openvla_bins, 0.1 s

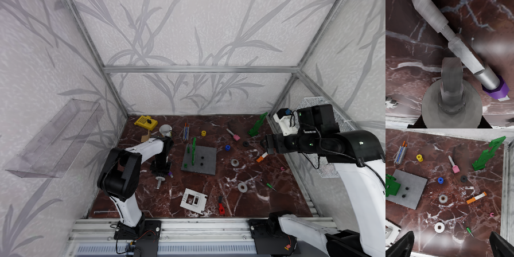R 319 51 545, -10 7 99, 99 -12 11, 94. L -177 263 772, -12 81 57, 99 14 1, 40. Camera 800, 0 -64 -77

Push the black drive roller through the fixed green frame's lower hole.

128 128 128 128 128 128 255 128 126 127 129 128 128 73
